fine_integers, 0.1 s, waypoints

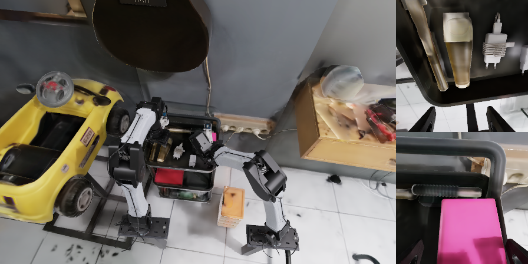R 403 24 79, 76 -1 -65, 0 -100 2, 95. L 342 249 134, -1 -1 -100, -22 -97 1, 60. Camera -163 36 992, 56 4 -83, 8 -100 1
40349,2379,7872,28400,217,12983,9460,34152,24915,13449,31091,-3532,-205,6041

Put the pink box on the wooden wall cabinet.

39849,3666,6585,28477,129,12934,9460,34176,24910,13449,31084,-3637,-27,5960
